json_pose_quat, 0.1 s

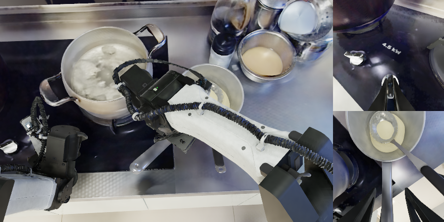R 294 -45 120, 15 -17 -97, -65 -76 3, 60. L 306 280 30, 62 43 -66, 56 -83 -1, 11. Camera 54 -5 820, 38 -2 -92, -5 -100 0
{"right": {"position": [0.294, -0.045, 0.120], "rotation": [0.055, 0.931, -0.345, 0.103], "gripper": 0.060}, "left": {"position": [0.306, 0.280, 0.030], "rotation": [0.125, -0.872, -0.266, -0.392], "gripper": 0.011}}

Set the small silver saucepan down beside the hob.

{"right": {"position": [0.307, -0.045, 0.090], "rotation": [0.041, 0.933, -0.339, 0.111], "gripper": 0.059}, "left": {"gripper": 0.000}}
